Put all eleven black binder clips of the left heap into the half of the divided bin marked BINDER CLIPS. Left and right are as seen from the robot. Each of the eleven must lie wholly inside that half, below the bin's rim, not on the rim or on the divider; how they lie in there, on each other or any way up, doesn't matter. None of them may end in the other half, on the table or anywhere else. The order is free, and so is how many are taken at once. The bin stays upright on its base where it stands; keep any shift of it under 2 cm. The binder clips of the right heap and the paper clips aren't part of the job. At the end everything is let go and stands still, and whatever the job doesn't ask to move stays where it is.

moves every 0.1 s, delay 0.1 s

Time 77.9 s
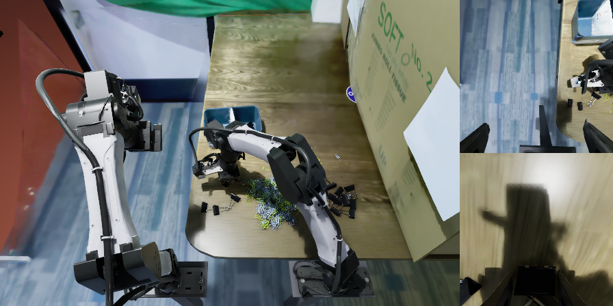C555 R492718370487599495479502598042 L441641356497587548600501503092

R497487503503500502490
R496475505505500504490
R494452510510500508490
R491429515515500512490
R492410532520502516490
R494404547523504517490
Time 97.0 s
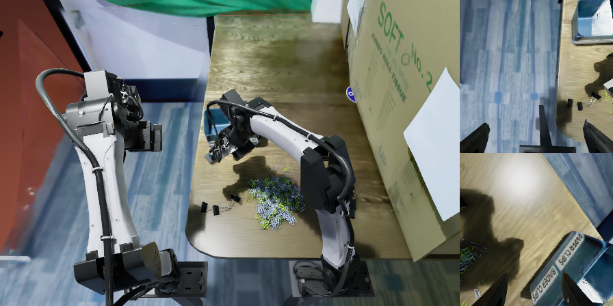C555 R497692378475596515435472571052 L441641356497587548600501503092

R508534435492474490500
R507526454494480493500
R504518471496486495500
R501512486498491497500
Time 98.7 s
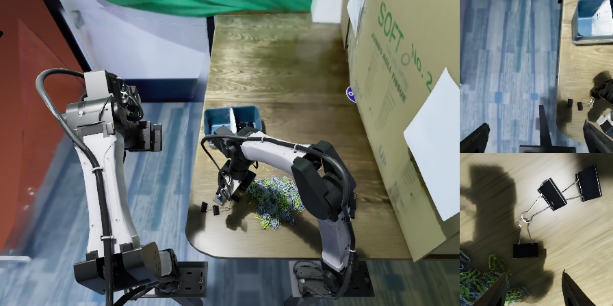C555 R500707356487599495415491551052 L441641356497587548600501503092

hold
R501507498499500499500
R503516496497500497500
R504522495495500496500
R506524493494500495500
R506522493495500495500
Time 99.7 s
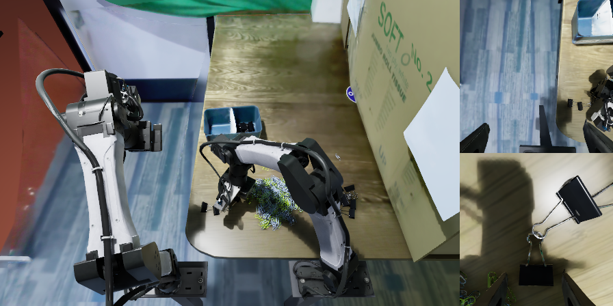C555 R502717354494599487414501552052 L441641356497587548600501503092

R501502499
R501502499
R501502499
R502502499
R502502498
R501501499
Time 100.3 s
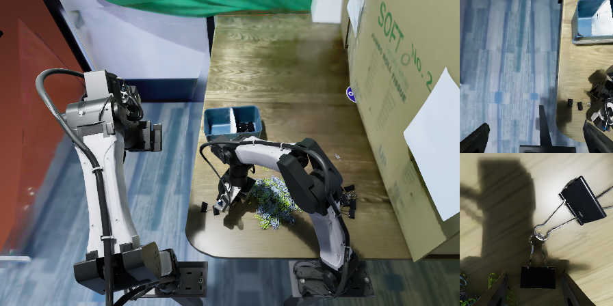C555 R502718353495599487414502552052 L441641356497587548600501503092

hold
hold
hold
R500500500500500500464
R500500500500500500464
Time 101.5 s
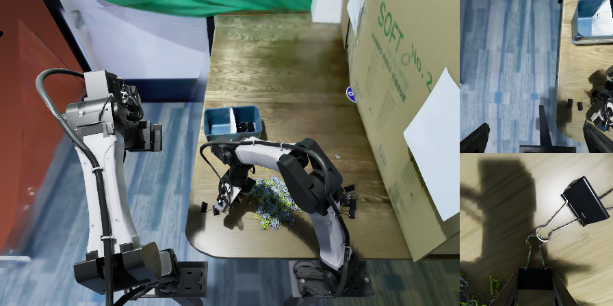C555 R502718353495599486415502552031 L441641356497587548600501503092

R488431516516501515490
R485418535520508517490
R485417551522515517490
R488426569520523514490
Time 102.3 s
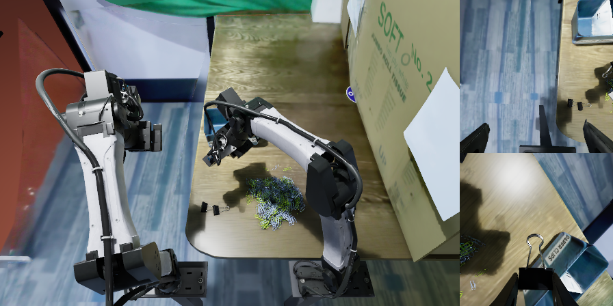C555 R495683382473593525437463568031 L441641356497587548600501503092

R526475588510540507490
R533480586510541508490
R538484585510541508490
R540501572507537506490
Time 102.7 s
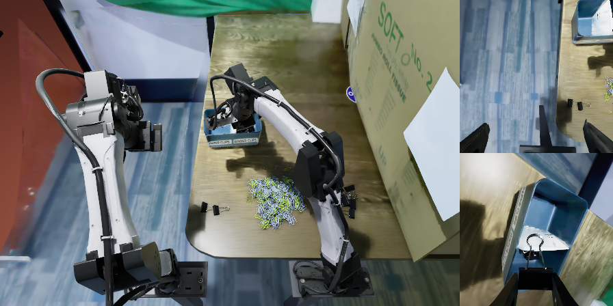C555 R502679408479588542469453583031 L441641356497587548600501503092

R539515561504533504490
R528525539500523501490
R519527524499514499490
R512511512500508499490
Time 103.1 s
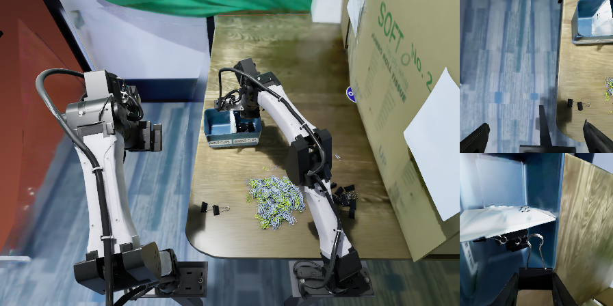C555 R511688424489588547495453588031 L441641356497587548600501503092

R509495510503505500490
R508487510504504500490
R508486510505504500490
R508487509504503500490
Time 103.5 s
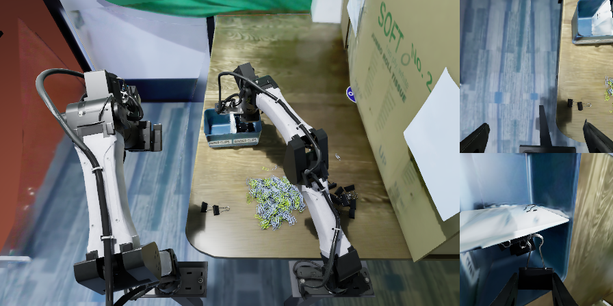C555 R512692425491589545498455589031 L441641356497587548600501503092

R509489508504503500490
R507489508504503500490
R506491506503502500490
R503492504
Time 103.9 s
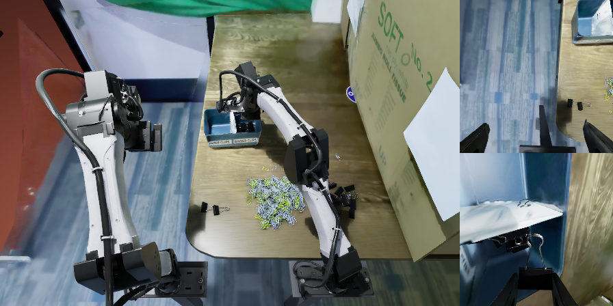C555 R513691426493588547500453588031 L441641356497587548600501503092

R500494502
R500495501
R499496501
R499497500
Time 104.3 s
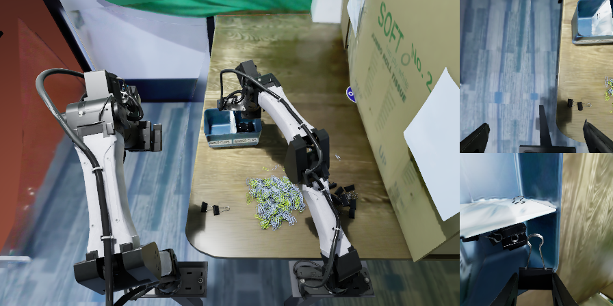C555 R514690427493588548500452588031 L441641356497587548600501503092

R499497500
R499497500
R500498500
hold
hold
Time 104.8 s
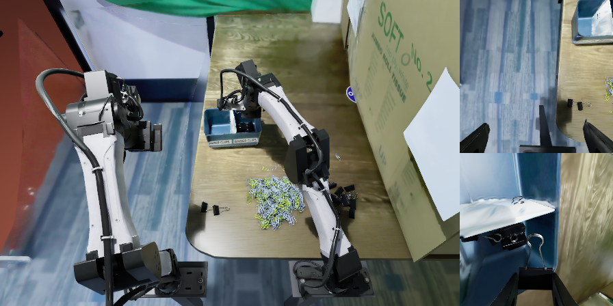C555 R514689427493587548500452588031 L441641356497587548600501503092

R500508500498500499490
R500516500497500498490
R501527500495500498490
R502542498492500496490
R502549497491500496505
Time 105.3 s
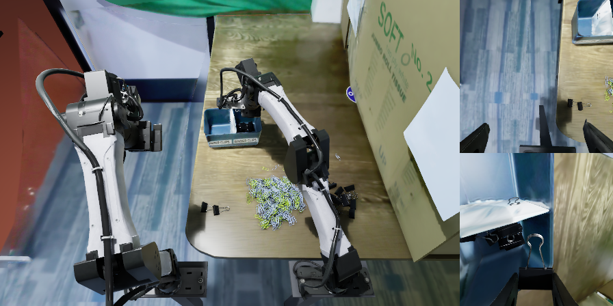C555 R514689428493587549500451587031 L441641356497587548600501503092

R502548496491500496500
R503542496492500496507
R503541495492500496500
R503535495493500497500
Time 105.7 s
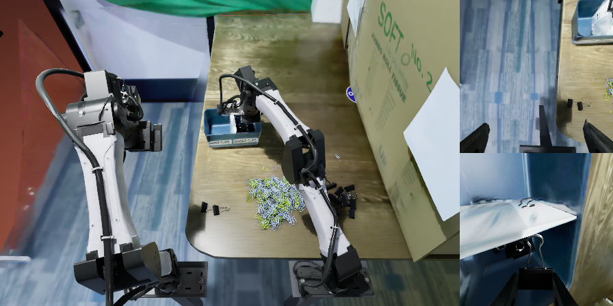C555 R514698428495590544499456590032 L441641356497587548600501503092

R503527496495500497500
R502521496496500498500
R503521496495500498500
R503521495495500497500
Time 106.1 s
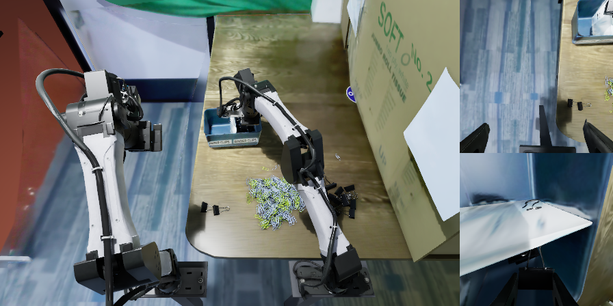C555 R514700428495590543499457590032 L441641356497587548600501503092

R503521495495500497500
R502518495496500498500
R502511497497500499500
R502506497498500499514
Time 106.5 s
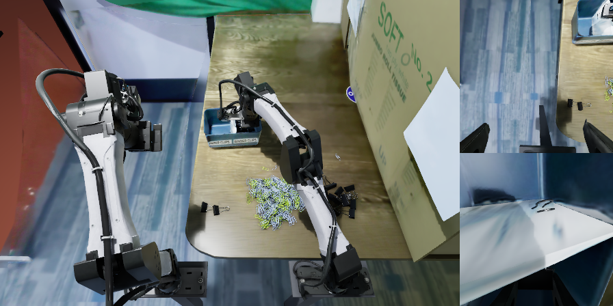C555 R514705427496591540499460592032 L441641356497587548600501503092

R501504498499500499505
R501503499
R501503499
R501503499
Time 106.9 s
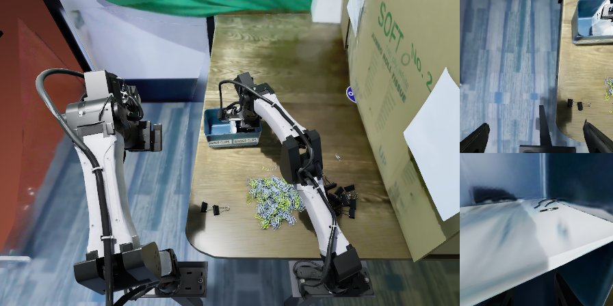C555 R514705427497592540499460592037 L441641356497587548600501503092

R500502499
R500502499
R500487500502500501500
R498472502505500503500
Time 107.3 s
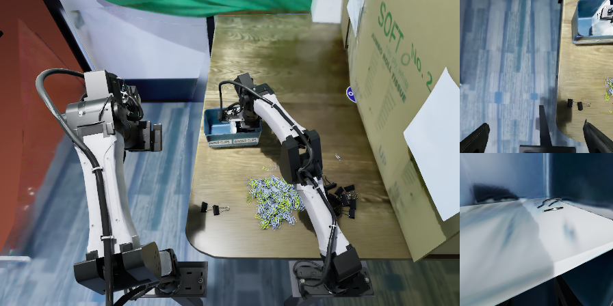C555 R514706426497592539498461592037 L441641356497587548600501503092

R498447503510500505500
R497420504514500507500
R484401494517500511500
R471391483517500515500
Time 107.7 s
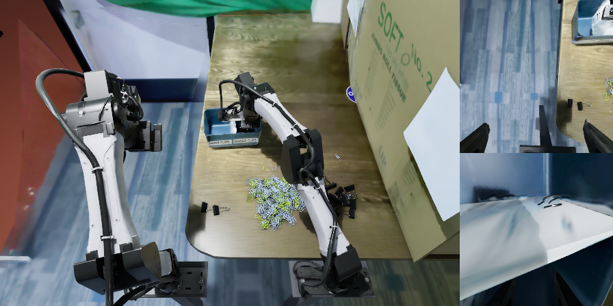C555 R515702426497591540499460591037 L441641356497587548600501503092

R453413462510499517506
R435443444503498518506
R428475430495498517507
R431490424491499516500
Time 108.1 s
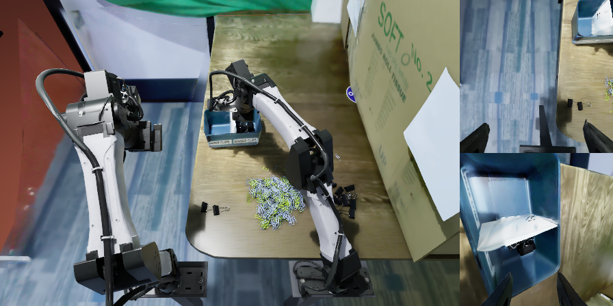C555 R503683415487587547503453588043 L441641356497587548600501503092

R441492423489500515506
R448489423489502515500
R455489422489503515500
R459494420488503513500
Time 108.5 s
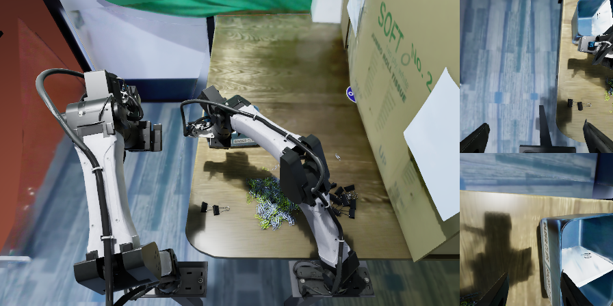C555 R485691391481592533504467594050 L441641356497587548600501503092

R466502417486503510500
R471508417485503508500
R479511421485504506500
R484511427486505505500
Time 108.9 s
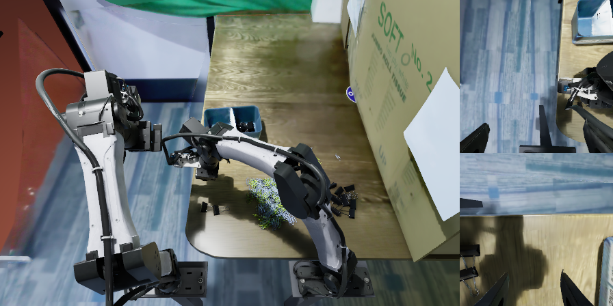C555 R476701365480596517506483598050 L441641356497587548600501503092

R488503447490505505500
R490497464494504505500
R490491481497503506500
R491491488498502505500
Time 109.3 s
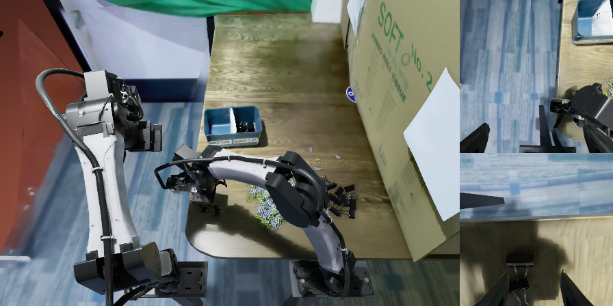C555 R475710349484599506509495599050 L441641356497587548600501503092

R490487492499500506500
R490487493499500506500
R490487493500499506500
R490487493500499506500
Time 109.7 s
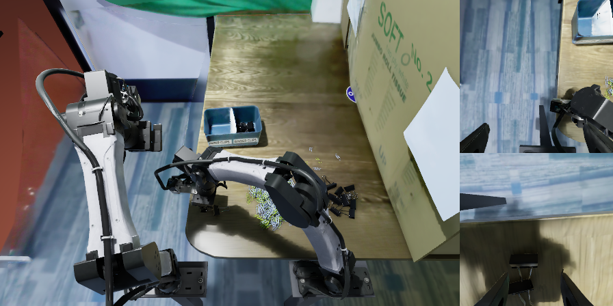C555 R475711348484599506511496599050 L441641356497587548600501503092

R490486493500499505500
R490486494500499506500
R491486495500499505500
R493486497501499505500
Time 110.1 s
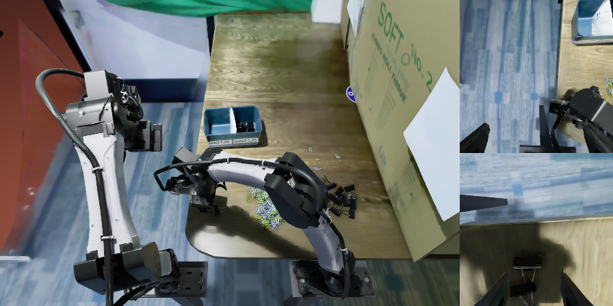C555 R474711347483598505511497599050 L441641356497587548600501503092

R496488499501499503500
R498493500
hold
hold
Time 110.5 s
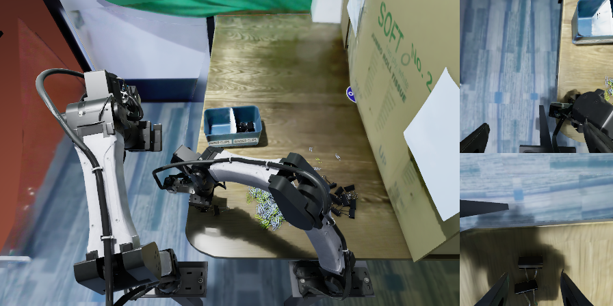C555 R472707346479598505511497599050 L441641356497587548600501503092

hold
R501509498499500498500
R502517497498500496500
R504523496497500494500
R505530496496500493500
R507535496495500492500
R508538495495500491500
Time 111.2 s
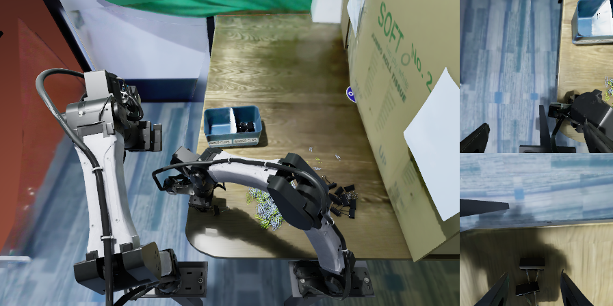C555 R472709346481598504510497599050 L441641356497587548600501503092

R507531496496500493500
R506524497497500494500
R505519498498500495500
R505519498498500495500
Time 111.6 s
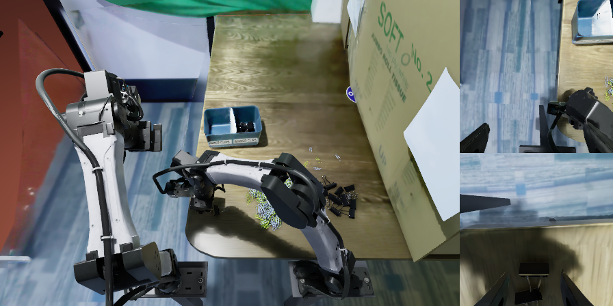C555 R473713345484599503510499599050 L441641356497587548600501503092

R505519498498500495500
R505519498498500495500
R504516498498500496500
R502509499
R501503500
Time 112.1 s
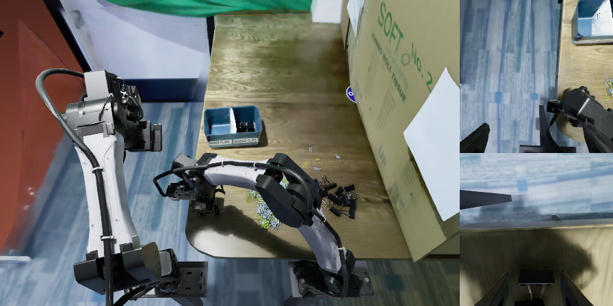C555 R474717345487599500510501600050 L441641356497587548600501503092

hold
hold
R500500501500500500467
R500500501500500500467
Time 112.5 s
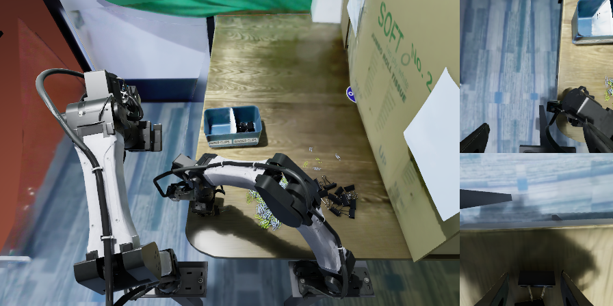C555 R474718345487599500510501600041 L441641356497587548600501503092

R500500501500500500484
R500500500500500500486
R500500500500500500486
R500500500500500500486
R498487502502500503490
R495474504504500506490
R492451508507500511490
R488428512510500516490
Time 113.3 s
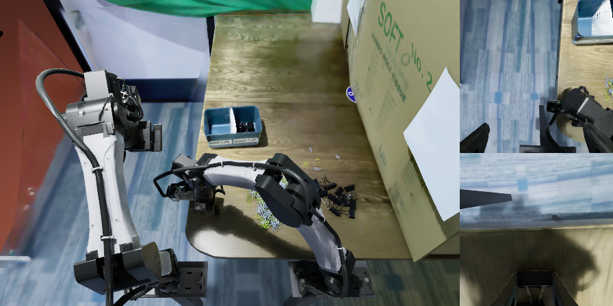C555 R474717345487599500510501600031 L441641356497587548600501503092

R488413533515498519490
R491410551517497519490
R498422570519495515490
R508434581519494511490
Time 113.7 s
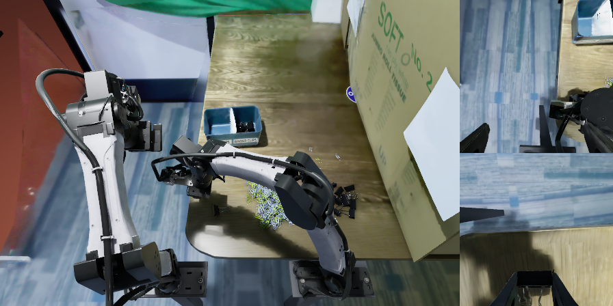C555 R470698353473595511509491599031 L441641356497587548600501503092

R516443584520492507490
R520455583520490503490
R528471581518490498490
R533480579517490496490
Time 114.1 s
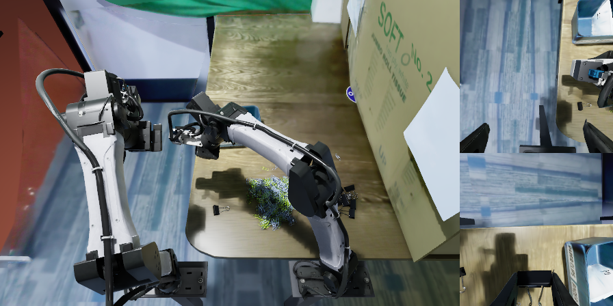C555 R476681380464589528507473596031 L441641356497587548600501503092

R540483578517490494490
R545483576517491493490
R550487573517491492490
R554491570516491491490
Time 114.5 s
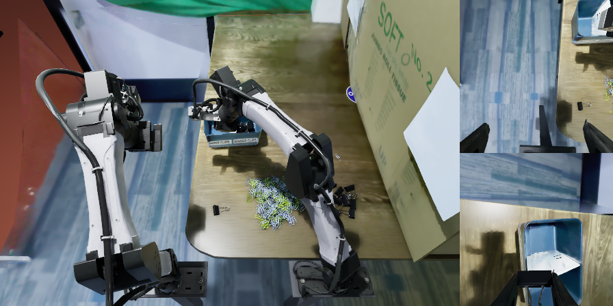C555 R489678405468586539500459591031 L441641356497587548600501503092

R551506558511492490490
R545519548507492490490
R528529529502493491490
R514533516499494493490
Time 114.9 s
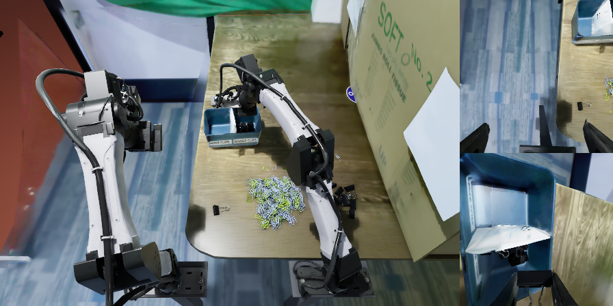C555 R506683423474586544491453588031 L441641356497587548600501503092

R506517507500496496490
R504501505502498499490
R503490504503499500490
R502489504503499500490
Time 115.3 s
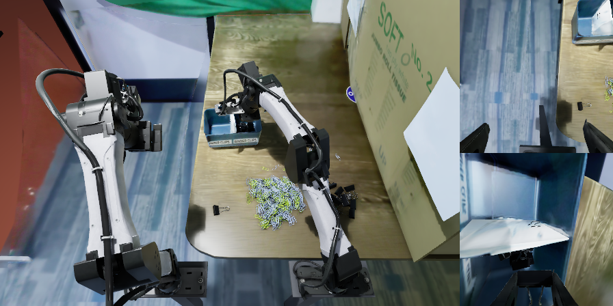C555 R508692425477589540486456589031 L441641356497587548600501503092

R502489504503499500490
R502489505503499500490
R503492503
R503496503
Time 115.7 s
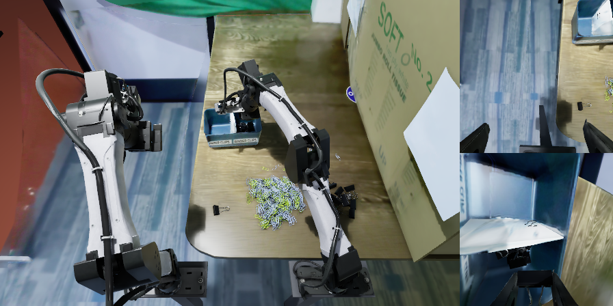C555 R508690425476588541485455588031 L441641356497587548600501503092

R503500502
R503499502
R502499501
R502501501
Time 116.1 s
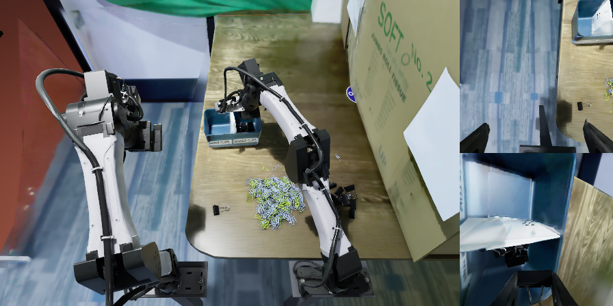C555 R508689426476588542485454587031 L441641356497587548600501503092

R502502500
hold
hold
R500502499
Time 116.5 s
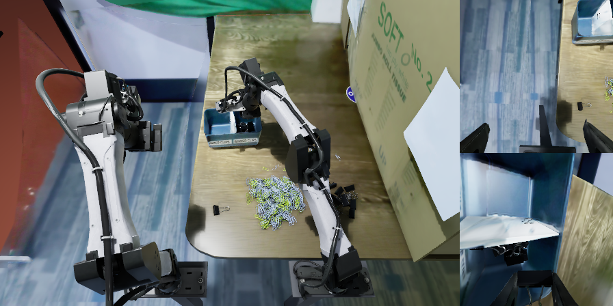C555 R508689426476587542485454587031 L441641356497587548600501503092

R500502499
hold
hold
hold
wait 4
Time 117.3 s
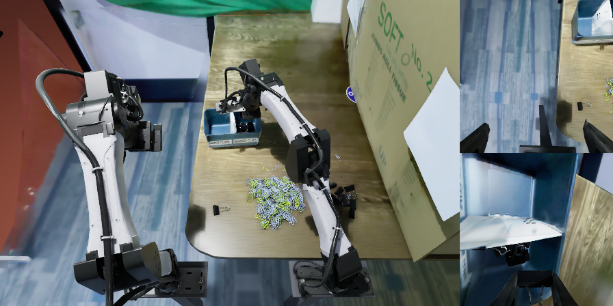C555 R509690426476588541485455588031 L441641356497587548600501503092

hold
R499498501
R499507501499500500490
R499515501498500500490
R499524500496500499490
R500534498494500498490
R500538498493500497505
R500538497493500497500
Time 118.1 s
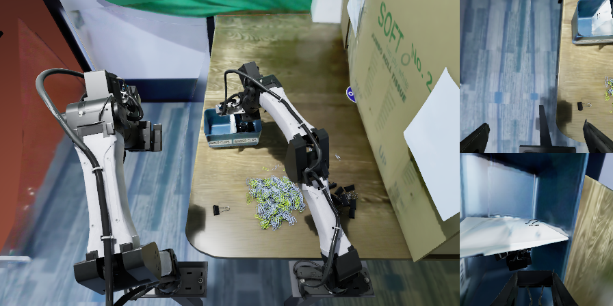C555 R508695426477589540484456589031 L441641356497587548600501503092

R500534497493500498507
R500527497494500498500
R500517498496500499500
R499508500
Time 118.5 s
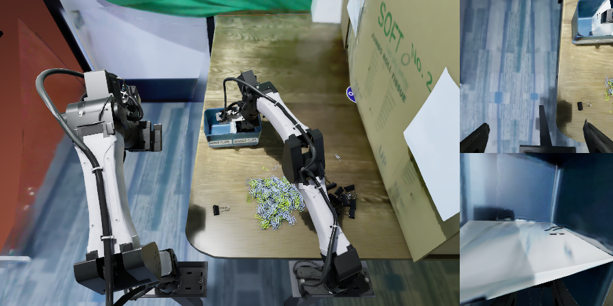C555 R509705425480592533483463591031 L441641356497587548600501503092

hold
R499498501
R499498501
R499499501
R499498501
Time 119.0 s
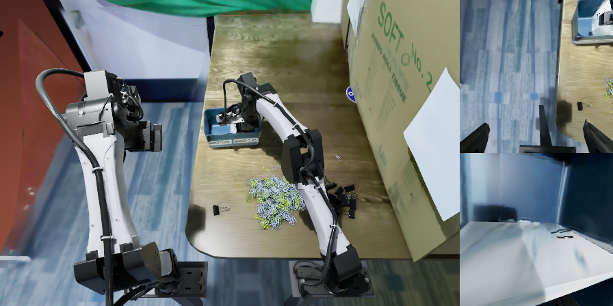C555 R509706425480592533483464592031 L441641356497587548600501503092

hold
R499501500500500501514
R499503499499500500505
R500503499
